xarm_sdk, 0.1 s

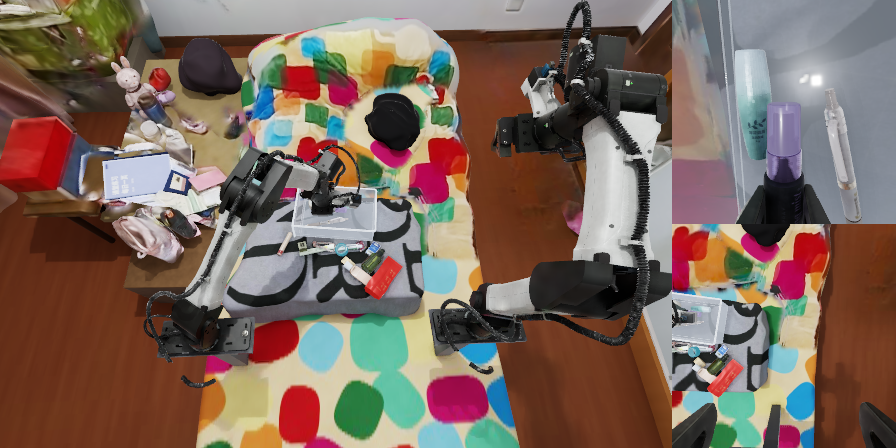R 273 -352 474, 47 1 -88, 1 -100 0, 94. L 415 22 35, 20 -19 -96, -97 10 -22, 23. Camera -174 21 996, 48 -2 -88, -4 -100 0
right.set_servo_cartesian([273.1, -351.7, 474.2, -179.8, -28.0, 0.7])
right.set_gripper_position(850)
left.set_servo_cartesian([415.2, 22.3, 35.2, -166.9, -9.3, -98.0])
left.set_gripper_position(209)

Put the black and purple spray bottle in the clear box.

right.set_servo_cartesian([273.1, -351.7, 474.4, -179.8, -28.0, 0.7])
left.set_servo_cartesian([415.0, 17.6, 33.2, -166.9, -10.8, -99.0])
left.set_gripper_position(114)
